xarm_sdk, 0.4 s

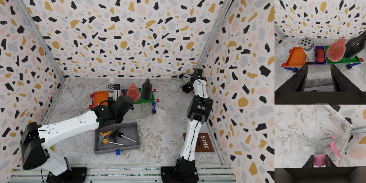R 583 -463 57, 49 7 -87, 52 -83 22, 30. L 335 29 270, 91 5 -41, 5 -100 -1, 54. Camera -128 -58 873, 64 -2 -77, -1 -100 1
right.set_servo_cartesian([582.5, -462.5, 57.4, 166.0, -26.1, 38.2])
right.set_gripper_position(279)
left.set_servo_cartesian([335.0, 29.2, 269.9, -178.6, -66.0, 1.4])
left.set_gripper_position(495)

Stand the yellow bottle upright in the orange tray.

right.set_servo_cartesian([588.4, -462.7, 73.5, 164.2, -27.7, 39.0])
right.set_gripper_position(0)
left.set_servo_cartesian([297.1, 82.0, 259.4, -180.0, -62.7, 2.9])
left.set_gripper_position(496)
